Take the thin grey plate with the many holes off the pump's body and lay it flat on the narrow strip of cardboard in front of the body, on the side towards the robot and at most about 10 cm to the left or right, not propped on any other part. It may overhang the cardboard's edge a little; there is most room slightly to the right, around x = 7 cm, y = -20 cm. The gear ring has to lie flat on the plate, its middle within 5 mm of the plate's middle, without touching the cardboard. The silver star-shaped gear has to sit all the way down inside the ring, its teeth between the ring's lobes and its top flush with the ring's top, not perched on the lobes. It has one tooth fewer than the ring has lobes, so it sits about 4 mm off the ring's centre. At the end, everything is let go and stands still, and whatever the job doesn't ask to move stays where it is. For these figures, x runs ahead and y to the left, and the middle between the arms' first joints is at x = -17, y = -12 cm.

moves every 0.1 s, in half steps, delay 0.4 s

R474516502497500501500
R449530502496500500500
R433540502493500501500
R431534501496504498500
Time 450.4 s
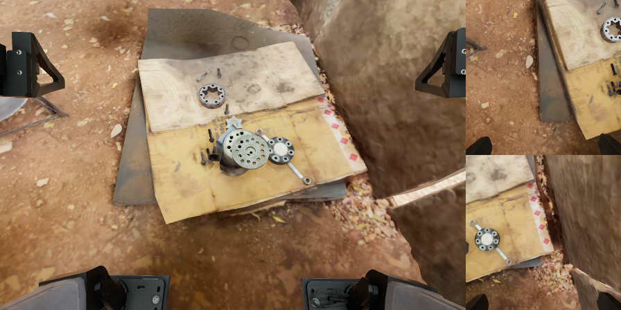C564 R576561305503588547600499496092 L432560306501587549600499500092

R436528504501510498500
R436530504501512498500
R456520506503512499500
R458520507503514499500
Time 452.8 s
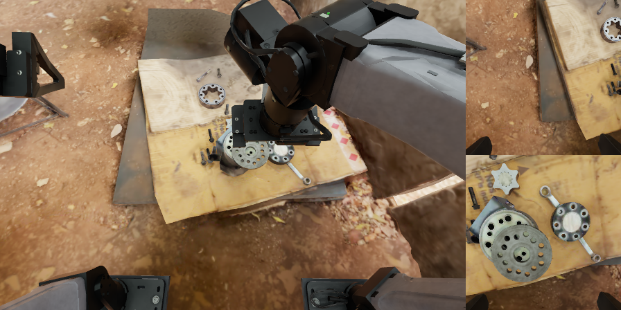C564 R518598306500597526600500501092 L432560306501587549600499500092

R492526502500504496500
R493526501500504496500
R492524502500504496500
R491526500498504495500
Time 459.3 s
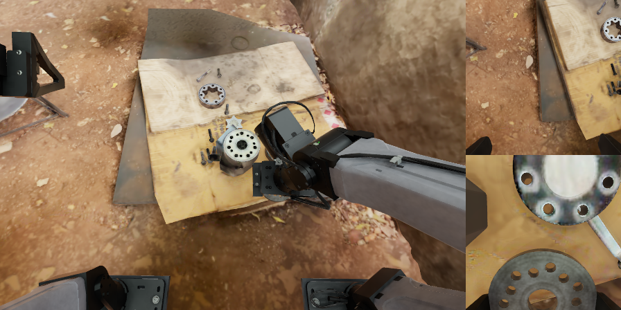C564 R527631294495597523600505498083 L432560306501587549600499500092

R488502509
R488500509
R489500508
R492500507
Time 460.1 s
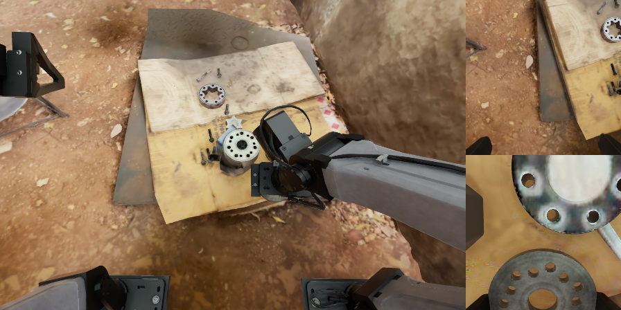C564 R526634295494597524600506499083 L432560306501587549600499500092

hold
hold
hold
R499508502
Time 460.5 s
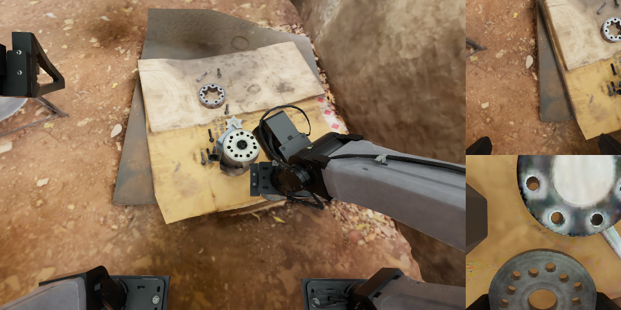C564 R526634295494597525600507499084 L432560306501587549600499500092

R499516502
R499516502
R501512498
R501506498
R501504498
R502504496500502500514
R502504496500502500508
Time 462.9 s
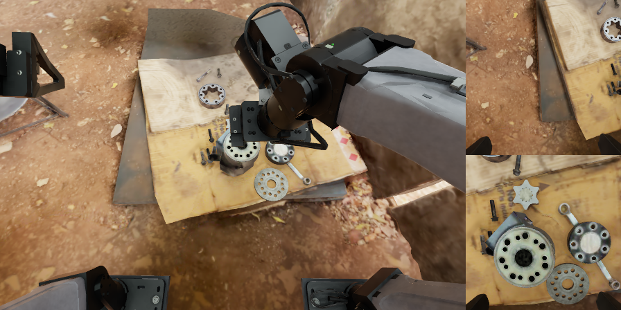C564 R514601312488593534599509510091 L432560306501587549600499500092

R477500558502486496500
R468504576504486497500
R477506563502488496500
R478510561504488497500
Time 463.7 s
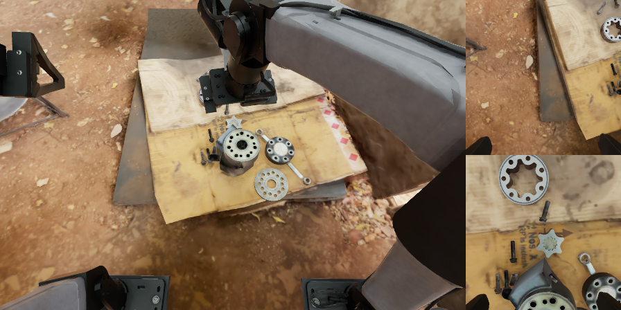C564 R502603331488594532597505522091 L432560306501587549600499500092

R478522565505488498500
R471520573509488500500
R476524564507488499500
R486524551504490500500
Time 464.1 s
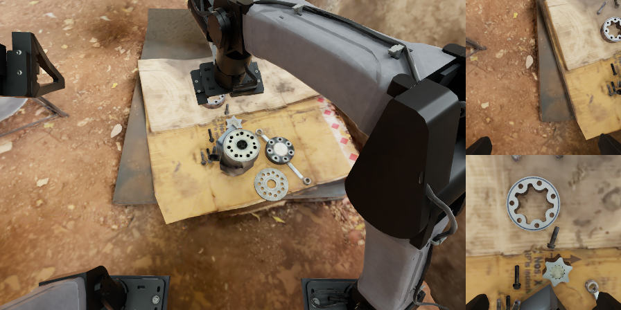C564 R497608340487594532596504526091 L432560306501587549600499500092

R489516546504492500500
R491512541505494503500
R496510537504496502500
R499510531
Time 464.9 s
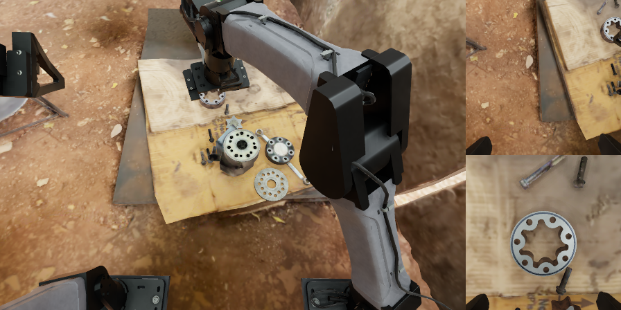C564 R490616351486594533595503531091 L432560306501587549600499500092

R503504524
R505500521
R506498519
R506498519
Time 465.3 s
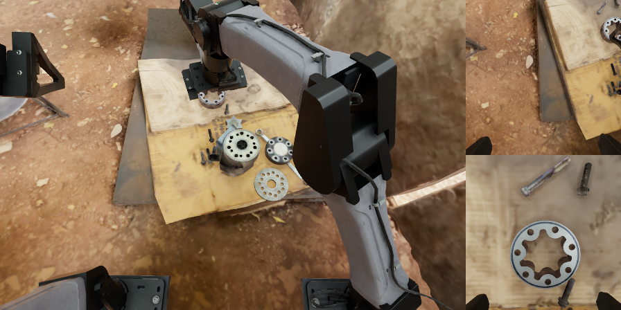C564 R489618353486593533595504532091 L432560306501587549600499500092

R508500518
R508500518
R508500514
R505500507
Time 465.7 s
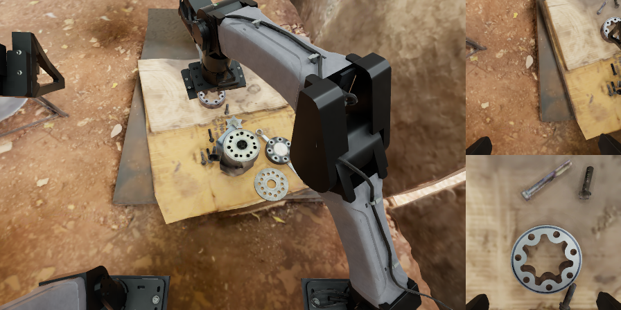C564 R488619354485593533595504532091 L432560306501587549600499500092

hold
hold
hold
R497502496
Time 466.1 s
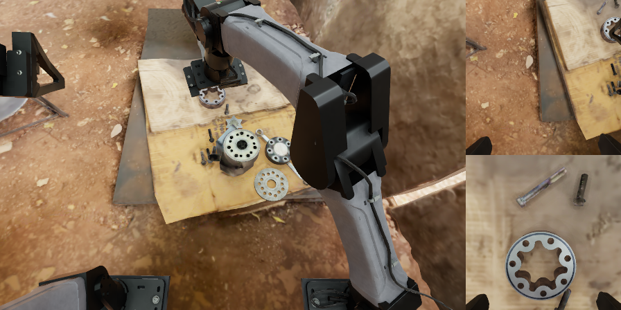C564 R490619356485593534595504532091 L432560306501587549600499500092

hold
hold
hold
R495516504
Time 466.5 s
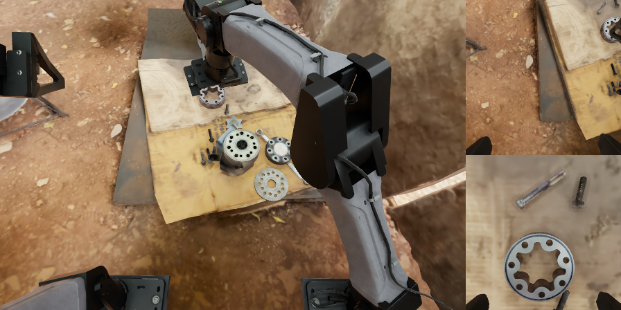C564 R490619357485593534594504533091 L432560306501587549600499500092

R492528507500500504500
R491532509
R489532512
R487532511
R489534512
R492526511
R492522511
R492518511
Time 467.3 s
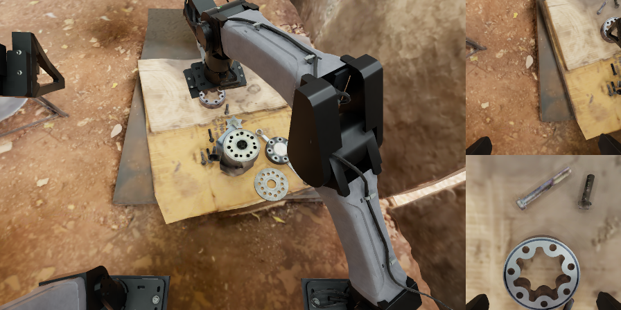C564 R489622357484593533594505533091 L432560306501587549600499500092

R490516515
R490518515
R492514511
R492506511504502505500
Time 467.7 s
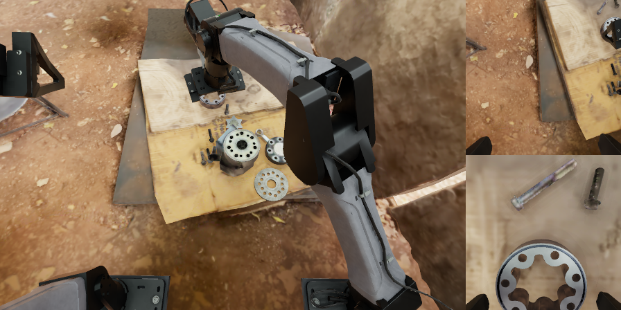C564 R488626358484593532594505533091 L432560306501587549600499500092

R493498512504502505500
R493496512504502505500
R492496511504502505500
R492496510504502505500
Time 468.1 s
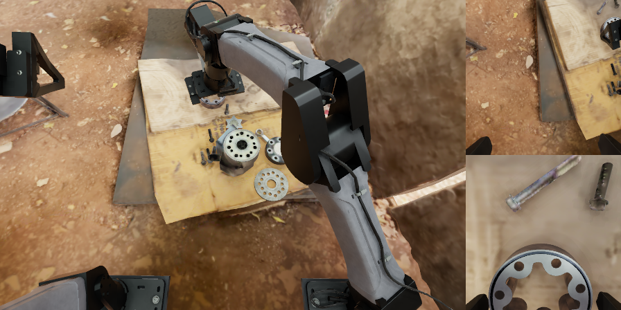C564 R488629358484594531594505533091 L432560306501587549600499500092

R492496510505502503500
R495496509
R497498505
hold
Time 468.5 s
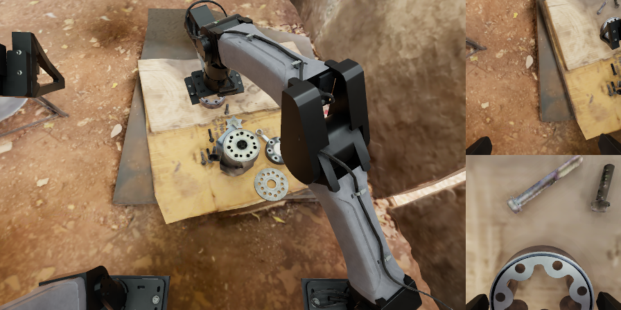C564 R488629358484594531594505534091 L432560306501587549600499500092

hold
hold
hold
R503502499500500500471
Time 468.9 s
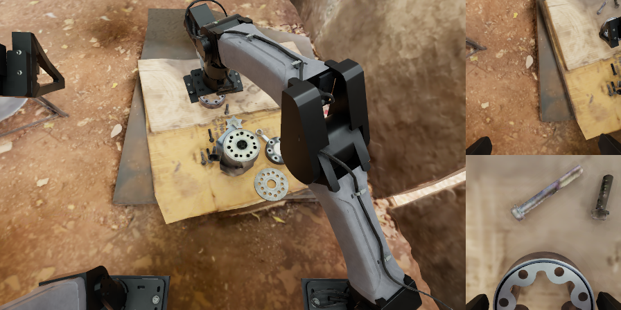C564 R487628360483593533594506534091 L432560306501587549600499500092

R503500499500500500471
R504502497500500500485
R502502496500500500486
R502502496500500500487
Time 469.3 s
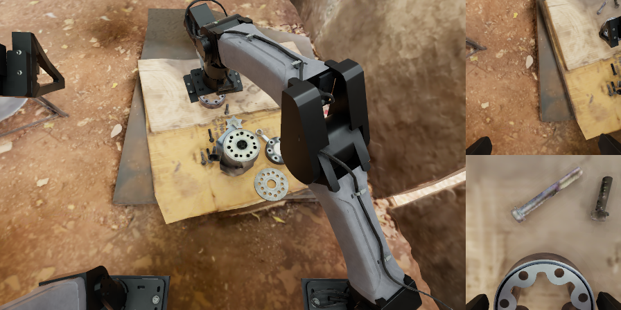C564 R487628360483593534594506533084 L432560306501587549600499500092

R502502496500500500487
R502478496
R502454496
R504430497
R506408501504502502490
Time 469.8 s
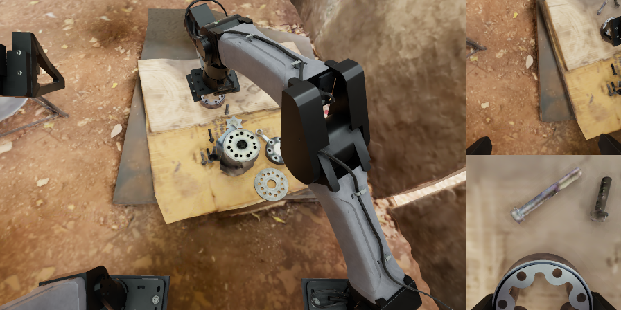C564 R487628360482592534594506533076 L432560306501587549600499500092

R528386481515508506490
R553380454523512508490
R566378433525514509490
R539358478534512514490
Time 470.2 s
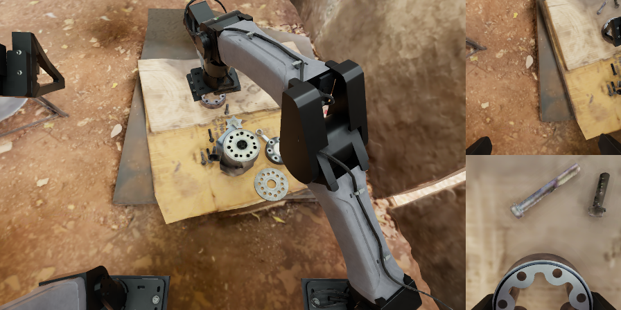C564 R487626359483593532594505533076 L432560306501587549600499500092

R526356503541514518490
R529372502542516516490
R535400490531514510490
R542402477527514508490
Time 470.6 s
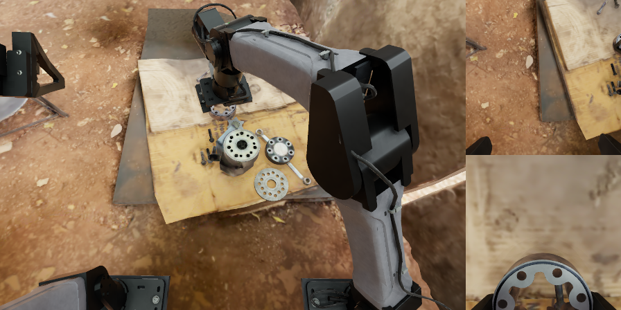C564 R495623346487595528595504530076 L432560306501587549600499500092

R540396476531514510490
R551396462531516510490
R538398475529514509490
R536402476528514511490
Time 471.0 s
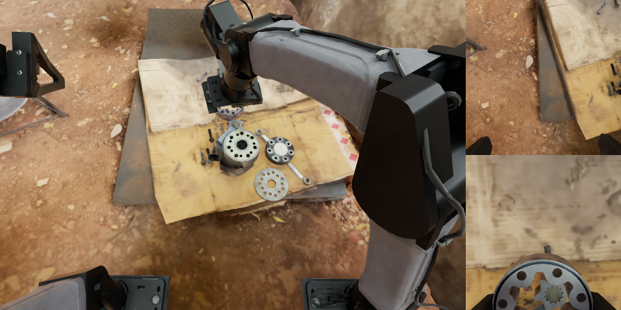C564 R500616341485592535596505526076 L432560306501587549600499500092

R539414466525514509490
R549428447521516507490
R540428465522514505490
R539430466519514506490
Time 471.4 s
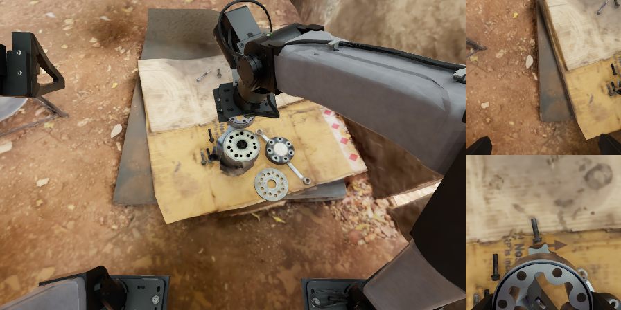C564 R506611333486591540598505521076 L432560306501587549600499500092

R540440460518514505490
R550452441514516503490
R541454454514512503490
R537462454512512502490
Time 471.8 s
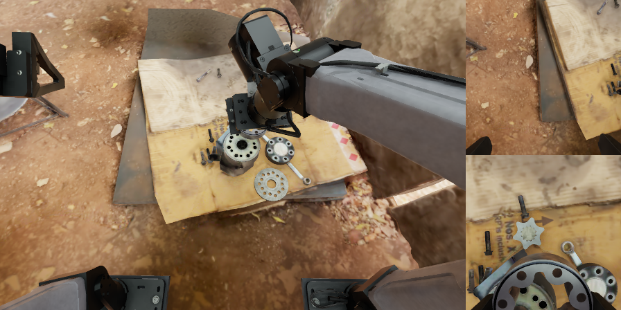C564 R513608323488590542599506516076 L432560306501587549600499500092

R535478448508512502490
R540492435504514500490
R531486451506510501490
R525498459504510502490
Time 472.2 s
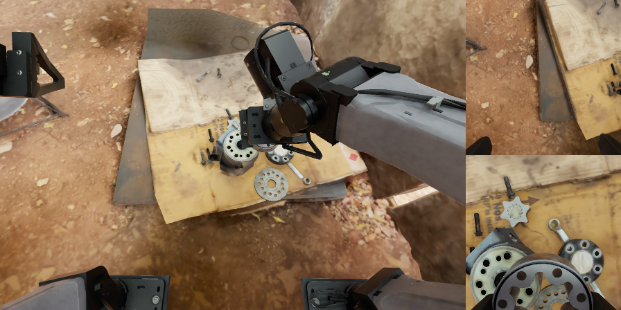C564 R519607315489590542599507511076 L432560306501587549600499500092

R520514463502512501490
R518530459497512501490
R510518474501510503490
R499510493508508507490
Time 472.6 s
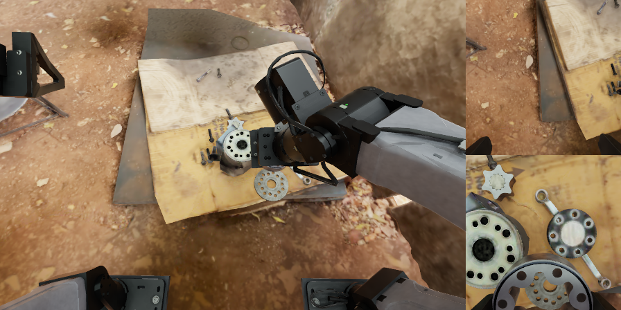C564 R524611305492592539600507506076 L432560306501587549600499500092

R490506506511506508490
R487510507512502507490
R485508508511502506490
R486506508511500506490
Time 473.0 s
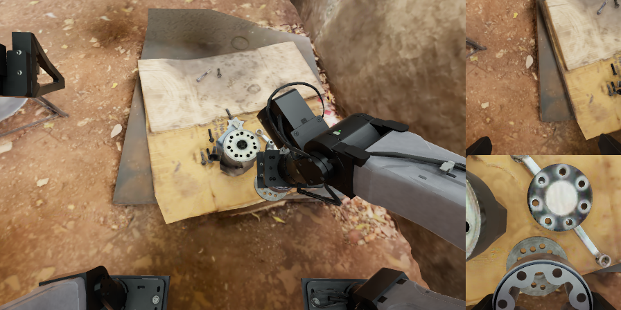C564 R528620296497595531600504500076 L432560306501587549600499500092

R487504511511502506490
R489504512509500505490
R489502512509500505490
R488502514510500503490
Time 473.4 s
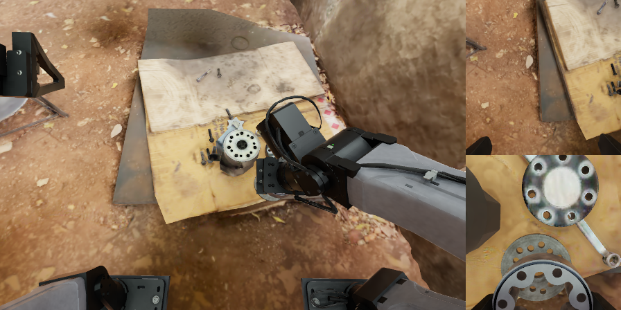C564 R527625295496595531600505499076 L432560306501587549600499500092

R489502512510500503490
R489500512510500503490
R489494512510500503490
R491488513510500503490
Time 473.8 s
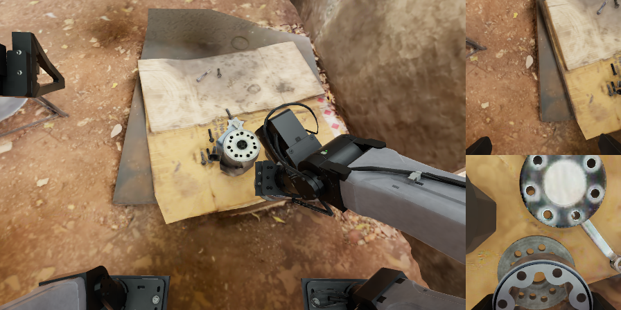C564 R527628295496595531600505498076 L432560306501587549600499500092

R492484511510498503490
R494484511508498502490
R494484511508498502490
R495484509508498502490
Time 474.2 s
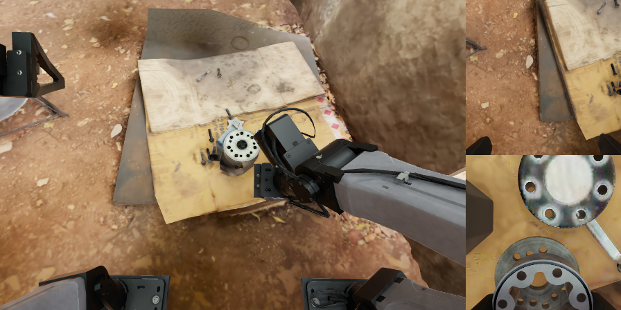C564 R527630295495595532600506498076 L432560306501587549600499500092

R495484509508498502490
R495486509506500501490
R496486507506500501490
R498486508
R500488509
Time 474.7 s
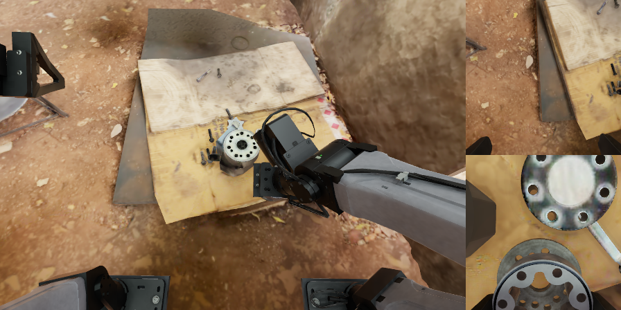C564 R526630295495594532600506498076 L432560306501587549600499500092

R501490507
R502494505
R500496504
R500496504
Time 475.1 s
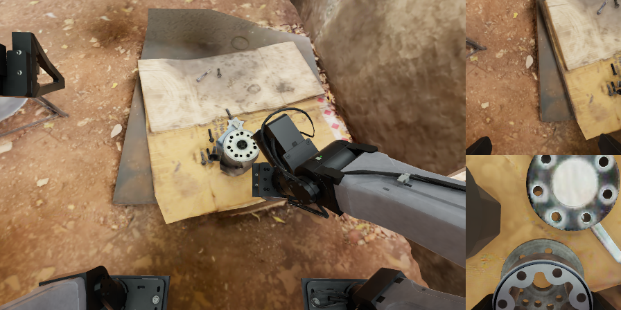C564 R526629295494594533600507499076 L432560306501587549600499500092

R498498504
R498498504
R498498504
R498498504
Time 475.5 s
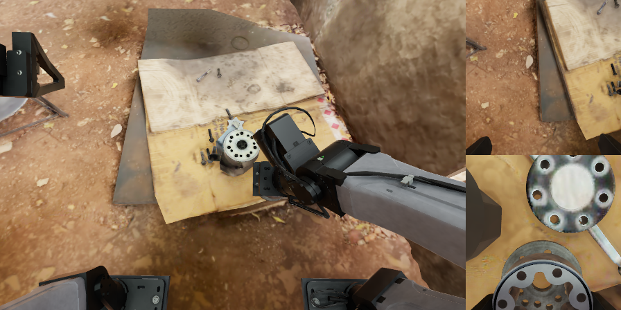C564 R526629296494594534600507498076 L432560306501587549600499500092

R498498504
R498498504
hold
R498498504
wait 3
R500506500
R499512502
R499514502
R500520500
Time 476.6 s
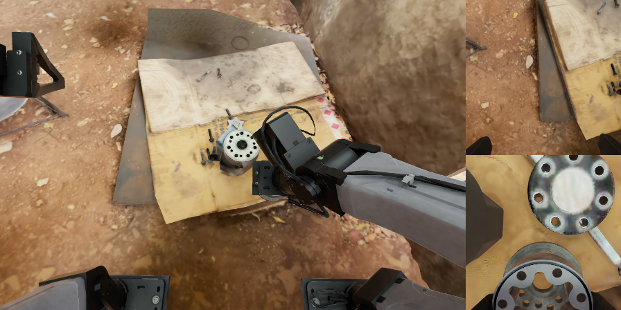C564 R526628296494593535600507498076 L432560306501587549600499500092

R501528498
R505532496
R507530492495500497490
R508528489493500496490
R509526487494500494490
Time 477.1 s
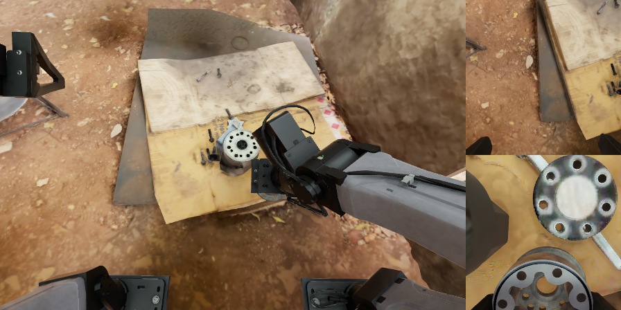C564 R525628298493593537600509499076 L432560306501587549600499500092

R510528485492500493490
R510528485492500493490
R510526485491500495490
R510522485493500496490
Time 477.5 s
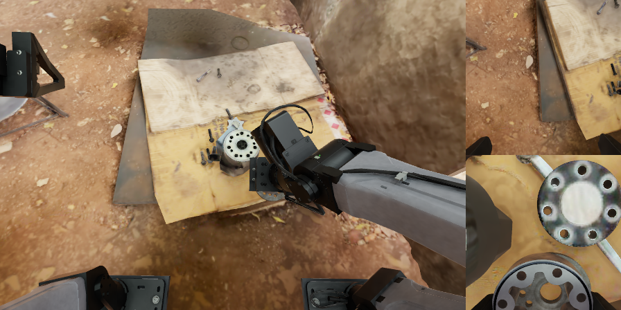C564 R524629299492592538600509499076 L432560306501587549600499500092

R509516487
R506512489
R503506495
R502504496
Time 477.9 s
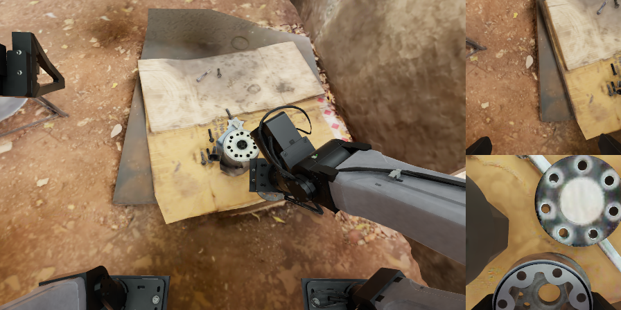C564 R524630298493593537600508498076 L432560306501587549600499500092

hold
hold
hold
hold
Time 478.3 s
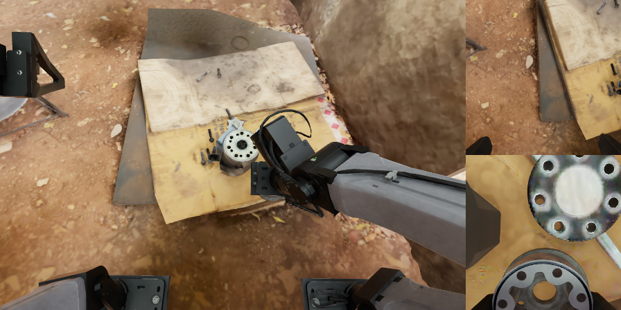C564 R525632297494593535600507498076 L432560306501587549600499500092

hold
R498502499
R497508501
R497508501
R497506501
R498502499500498500514
R498502499500500500511
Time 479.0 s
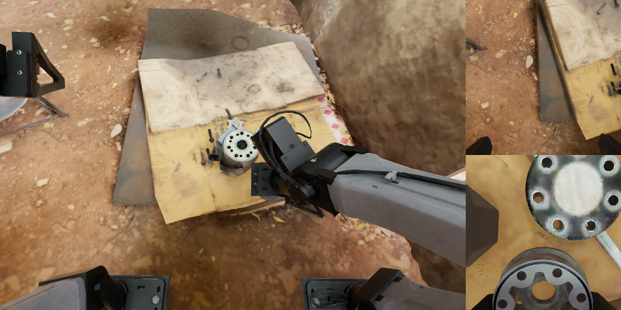C564 R525632297494593535600507498076 L432560306501587549600499500092

R500504500500500500508
R503506495
R507506492
R508508490
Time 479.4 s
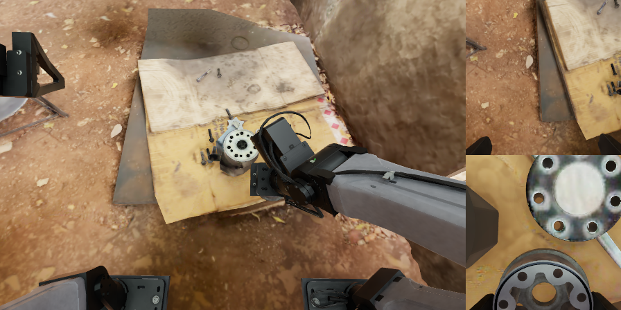C564 R525632297494593536600507498082 L432560306501587549600499500092

R507482488495500497500
R507456483492502498500
R504414477486512501500
R495372479481520506500
R483368514475526509493
R482390533464530508493
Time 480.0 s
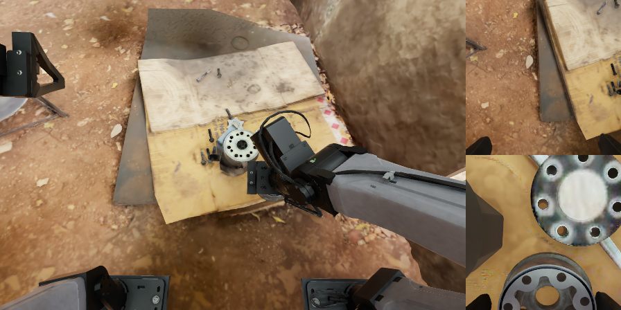C564 R525632298494593536600507498087 L432560306501587549600499500092

R485446544459528505487
R490490543456526501491
R490508535459522500495
R489504517469516503500
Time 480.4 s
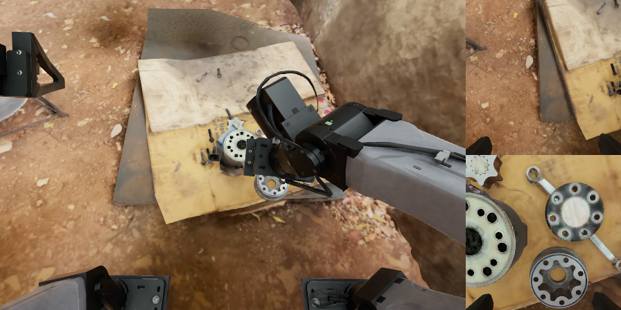C564 R521613302492594535599512491082 L432560306501587549600499500092

R484502525474516506494
R480508532474518506494
R473514554471520507500
R481516535475516504500
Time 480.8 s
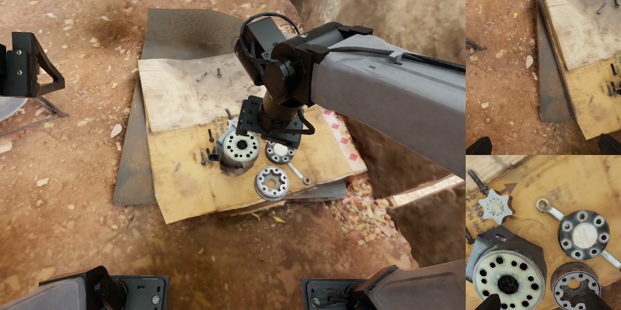C564 R518609315495597522597510477071 L432560306501587549600499500092

R479522525472516505500
R478522520472518505500
R470524529474518506500
R477530522474518506500
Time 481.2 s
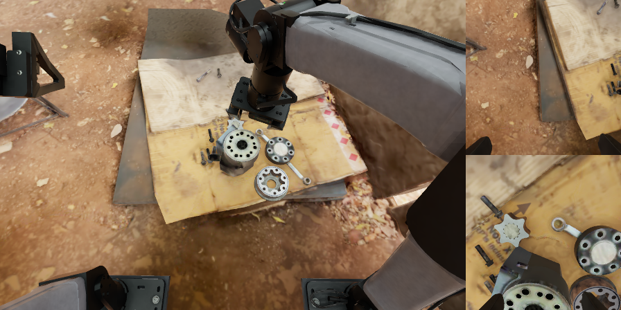C564 R513611325494599516595511469065 L432560306501587549600499500092

R484528505476514503500
R487522495478512502500
R489518492481508501500
R488518489483506502500
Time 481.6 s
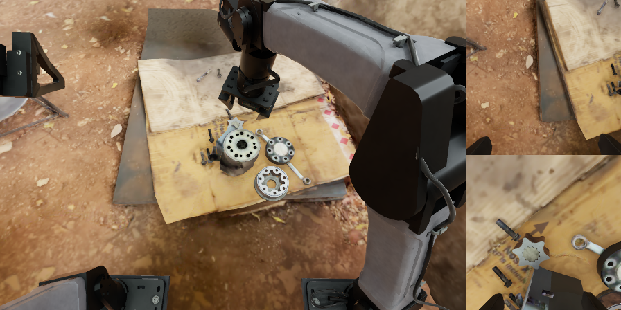C564 R508615334492599510592511463065 L432560306501587549600499500092

R489518487483506502500
R489518487483506502500
R488516489486506501500
R488516489486504501500
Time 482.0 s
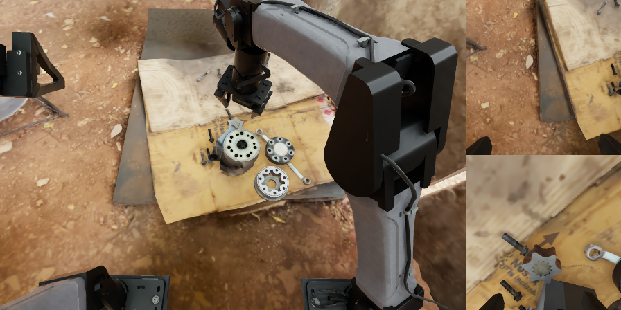C564 R506618337492599506590510458065 L432560306501587549600499500092

R492514486486504501500
R495510484486504501500
R497508480486504501500
R498506478486504501500
